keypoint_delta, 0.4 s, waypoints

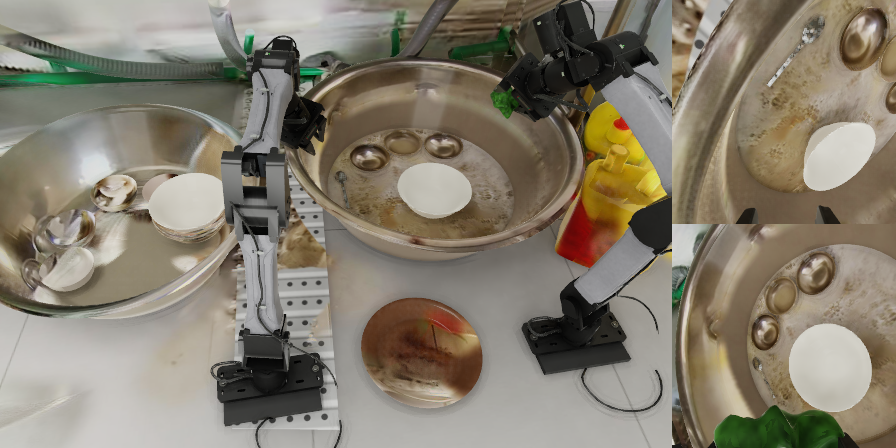R 333 567 823, -22 72 66, 73 57 -37, 53. L -45 697 838, 34 90 27, 53 -42 73, 32. Camera 944, 0 75 66, 100 0 0

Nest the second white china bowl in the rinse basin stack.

R500500501504503497498498501 L555517494481504512479505502
